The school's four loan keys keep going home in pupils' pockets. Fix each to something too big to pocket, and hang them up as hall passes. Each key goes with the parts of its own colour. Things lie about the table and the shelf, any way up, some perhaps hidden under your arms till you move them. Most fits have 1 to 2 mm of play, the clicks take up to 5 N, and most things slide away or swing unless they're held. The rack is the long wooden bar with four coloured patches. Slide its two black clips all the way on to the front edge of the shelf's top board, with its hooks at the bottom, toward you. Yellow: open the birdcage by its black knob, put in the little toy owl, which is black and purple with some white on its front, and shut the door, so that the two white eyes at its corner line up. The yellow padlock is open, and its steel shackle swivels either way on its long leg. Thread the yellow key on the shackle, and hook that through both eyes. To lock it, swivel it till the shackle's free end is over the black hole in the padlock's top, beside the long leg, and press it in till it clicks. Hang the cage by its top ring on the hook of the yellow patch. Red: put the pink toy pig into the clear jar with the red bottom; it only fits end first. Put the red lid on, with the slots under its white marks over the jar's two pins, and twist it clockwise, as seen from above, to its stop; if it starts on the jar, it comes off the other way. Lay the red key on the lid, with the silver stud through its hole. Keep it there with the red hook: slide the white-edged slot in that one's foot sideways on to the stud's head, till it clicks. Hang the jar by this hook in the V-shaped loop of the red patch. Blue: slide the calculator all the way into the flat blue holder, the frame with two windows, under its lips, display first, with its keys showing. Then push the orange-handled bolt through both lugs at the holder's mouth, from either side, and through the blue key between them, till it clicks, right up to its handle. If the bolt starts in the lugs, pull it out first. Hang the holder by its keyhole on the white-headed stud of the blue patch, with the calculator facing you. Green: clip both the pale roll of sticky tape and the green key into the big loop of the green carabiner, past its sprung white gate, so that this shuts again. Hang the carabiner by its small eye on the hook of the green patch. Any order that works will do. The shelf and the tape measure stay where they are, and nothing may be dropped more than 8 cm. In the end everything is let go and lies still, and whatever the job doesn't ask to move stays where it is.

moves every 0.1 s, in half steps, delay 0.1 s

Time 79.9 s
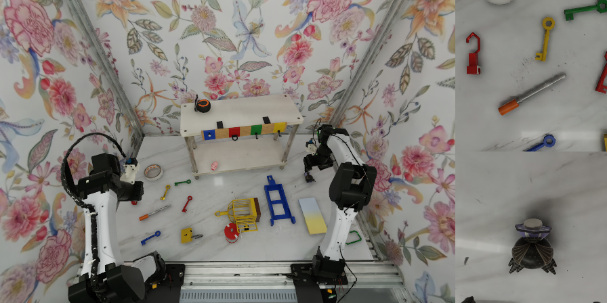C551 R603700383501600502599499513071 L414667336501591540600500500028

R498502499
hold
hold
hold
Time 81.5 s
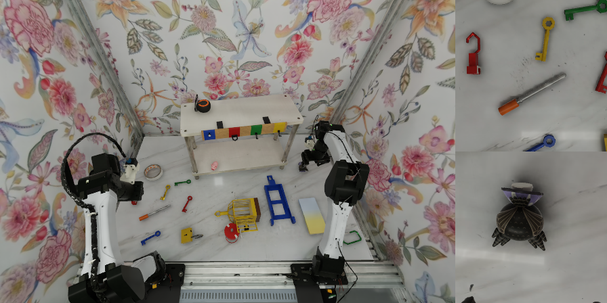C551 R602701392501600504600499507071 L414667336501591540600500500028

R487532516493500500500
R486532514493500500500
R487532508492500502500
R489530502492500502500
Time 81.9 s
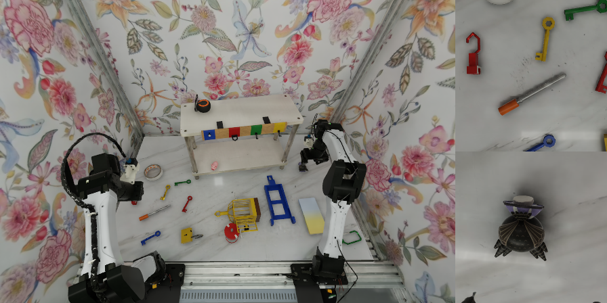C551 R602701394501600504600499506071 L414667336501591540600500500028

R492528502493500500500
R493526500493498500500
R493526500493498500500
R492526502493498500500
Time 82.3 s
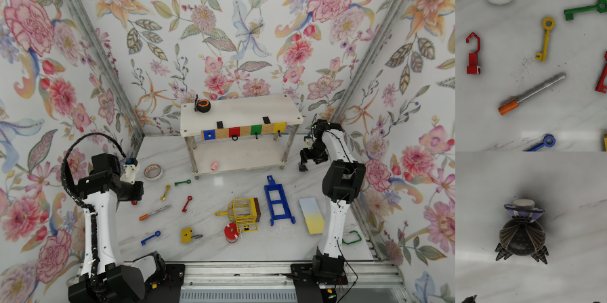C551 R601702395500600504600499506071 L414667336501591540600500500028

R493524500494498501500
R494516498
R498504499
hold
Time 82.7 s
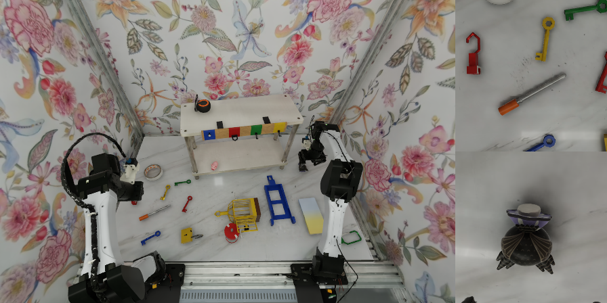C551 R600705395500600502600500507071 L414667336501591540600500500028

hold
R501518503
R501532506503500499500
R501542506
R502532508
R501520513506500499500
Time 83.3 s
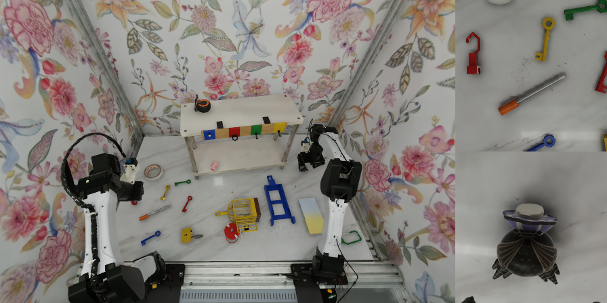C551 R600709394500600499600500507071 L414667336501591540600500500028

R501520510
R501524503
R500524500
R501520503
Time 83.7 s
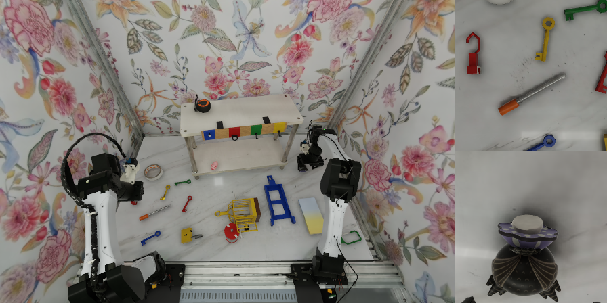C551 R600713394500600500600500507070 L414667336501591540600500500028

R501518503
R499512504
R501506506
R501500506
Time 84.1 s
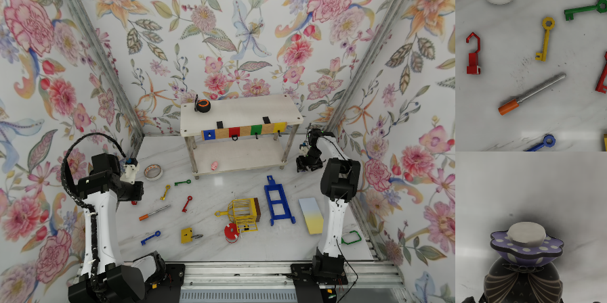C551 R600716393500600500600500507070 L414667336501591540600500500028

R501496506
R501496503
R501494503
R501494503
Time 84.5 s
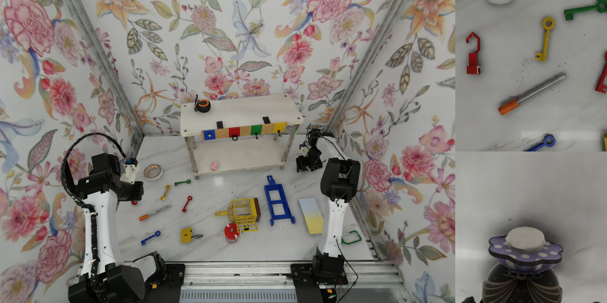C551 R600717394500600500600500507070 L414667336501591540600500500028

R501494503
R501492503
R501492503
R501490503
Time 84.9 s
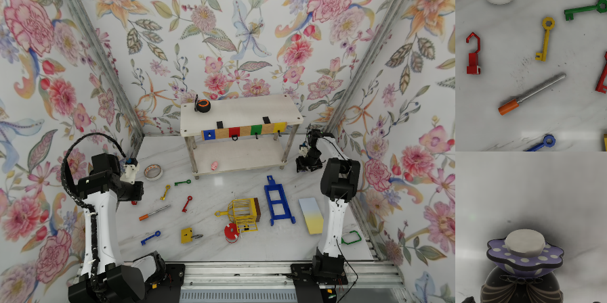C551 R600717394500600500600500507070 L414667336501591540600500500028

R501490503
R501490503
R499492502
R499492502
R501492503
R502492501
R503496499
hold
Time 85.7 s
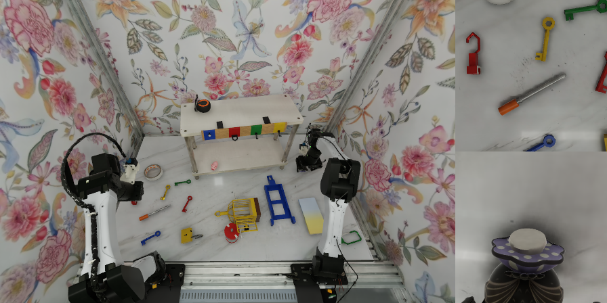C551 R600716394500600501600500507070 L414667336501591540600500500028

hold
hold
hold
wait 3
R500500500498502499460
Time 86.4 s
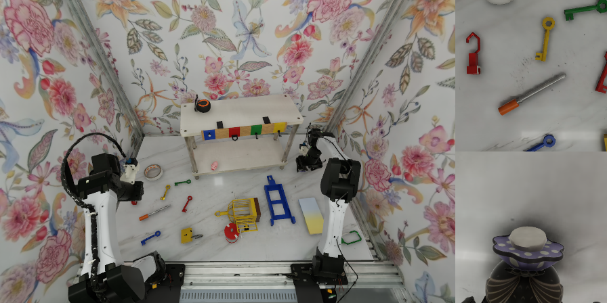C551 R600716394500600501600500507070 L414667336501591540600500500028

R500500500498502499460
R502500501498502499460
R502500501498500499460
R502500501500500500460
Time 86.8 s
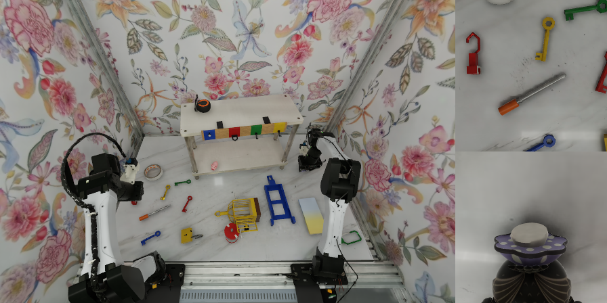C551 R600716394500600502600500506049 L414667336501591540600500500028

R501500503500500500460
hold
hold
R500504500
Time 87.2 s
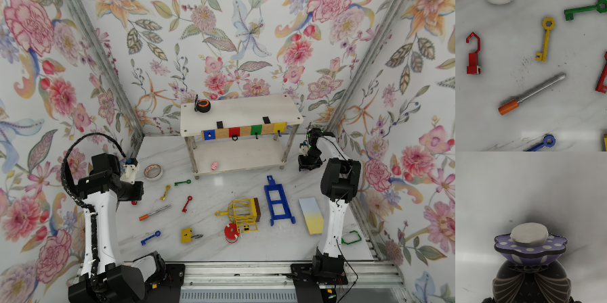C551 R600715395500600502600499506049 L414667336501591540600500500028

R499506497
R499508497
R499508497
R499508497
R499506497
R499506497
R499506497
R499506497
R499506497
R499506497
R499506497
R499506497
R499506497
R499506497
R499506497
R499504497
hold
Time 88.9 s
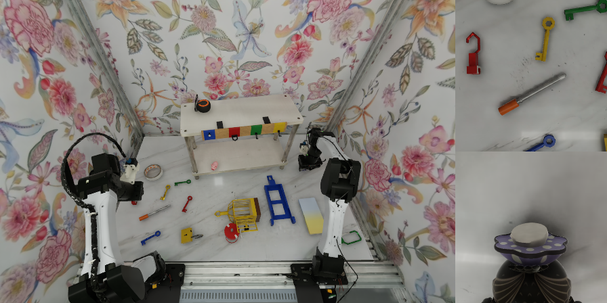C551 R600715395500600502600499506049 L414667336501591540600500500028

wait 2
R498478492497498501490
R497454486494496501490
R498426499502494501490
R501402520514490500490
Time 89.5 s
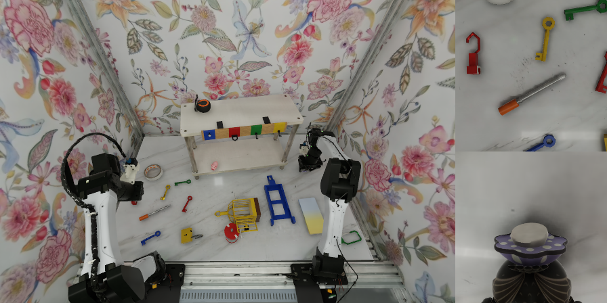C551 R600714393500600499600500506049 L414667336501591540600500500028

R501386527526484498490
R499374523530482498490
R497354522537480498490
R497328527545478497490
